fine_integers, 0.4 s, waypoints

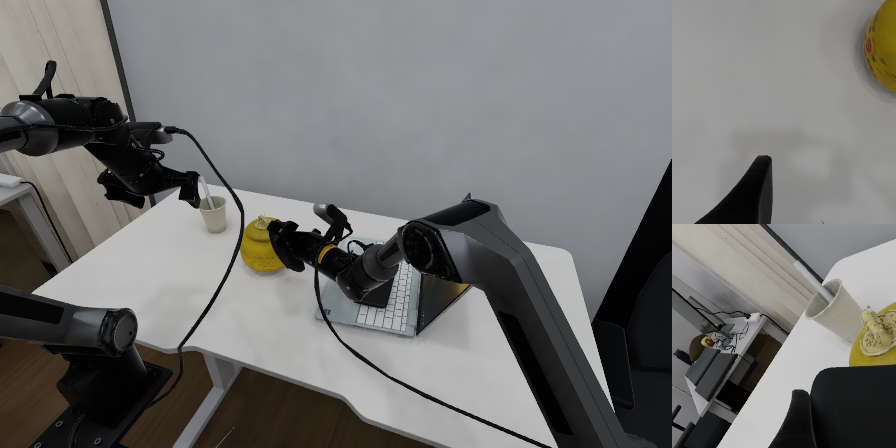R 360 201 158, 46 88 -10, 53 -37 -77, 64. L 252 378 268, 48 13 -87, 29 -96 2, 99. Camera -189 -102 620, 77 27 -58, 33 -95 0
36039,20147,15827,-17443,-1831,-8763,6396,25166,37794,26808,-29457,-4506,-7961,9898

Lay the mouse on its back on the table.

28819,23681,11095,-18485,-7934,-9392,5336,25236,38341,26939,-29169,-4484,-8218,9976
